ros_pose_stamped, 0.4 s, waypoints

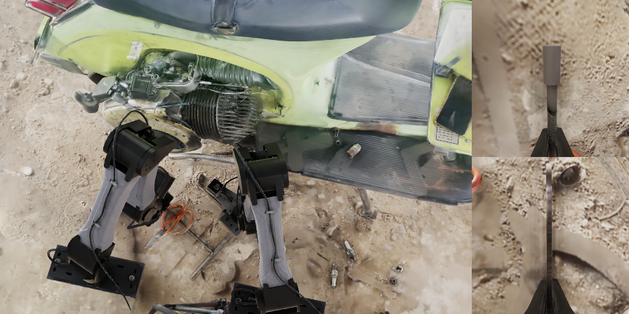R 252 -45 21, 23 44 -87, 88 -48 -1, 7. L 235 147 21, 33 0 -94, 82 -49 29, 9. Camera -155 -150 1559, 34 7 -94, 21 -98 0
right_pose: {position: {x: 0.2520, y: -0.0451, z: 0.0207}, orientation: {x: -0.831, y: -0.492, z: -0.220, w: 0.135}}
right_gripper: {position: 0.0066}
left_pose: {position: {x: 0.2349, y: 0.1466, z: 0.0205}, orientation: {x: 0.851, y: 0.497, z: 0.143, w: 0.087}}
left_gripper: {position: 0.0089}

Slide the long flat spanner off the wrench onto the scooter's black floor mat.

right_pose: {position: {x: 0.2356, y: -0.0912, z: 0.0521}, orientation: {x: -0.858, y: -0.437, z: -0.227, w: 0.145}}
right_gripper: {position: 0.0000}
left_pose: {position: {x: 0.2348, y: 0.1467, z: 0.0208}, orientation: {x: 0.852, y: 0.496, z: 0.144, w: 0.086}}
left_gripper: {position: 0.0000}
